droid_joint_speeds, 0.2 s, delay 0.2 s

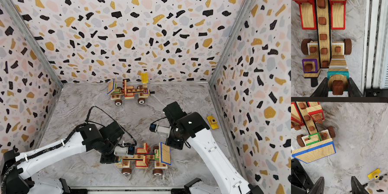R joints 27 70 79 -85 1 -45, 194 -206 224, 24 11 -97, 93 -31 19, 45. L joints -55 84 70 -66 10 36, 141 51 144, -3 -23 -97, -100 3 3, 30. Camera -118 -107 907, 63 2 -77, 0 -100 -3

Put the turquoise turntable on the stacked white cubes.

[0.00, 0.00, 0.00, 0.00, 0.00, 0.00, 0.51, 0.00, -0.03, -0.27, 0.04, -0.05, 0.01, 1.00]
